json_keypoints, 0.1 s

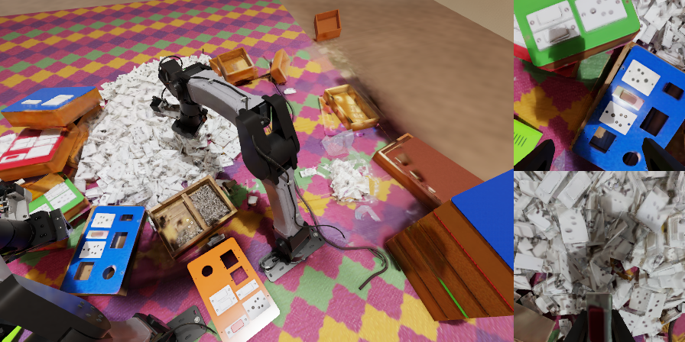R 443 -113 160, 34 10 -93, 59 -79 14, 23. L 316 300 166, 35 -2 -94, -7 -100 0, 82. Camera -108 3 707, 47 -32 -82, -55 -83 0
{"right": {"points": [401.5, -124.6, 272.2, 430.1, -96.1, 157.2, 455.3, -129.9, 163.0]}, "left": {"points": [274.5, 302.4, 278.5, 312.5, 249.0, 165.8, 320.0, 350.9, 166.2]}}

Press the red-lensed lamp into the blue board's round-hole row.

{"right": {"points": [404.0, -86.4, 275.1, 435.9, -65.9, 160.5, 452.1, -87.1, 164.4]}, "left": {"points": [239.4, 311.1, 305.5, 288.7, 266.0, 193.4, 279.0, 367.8, 194.9]}}
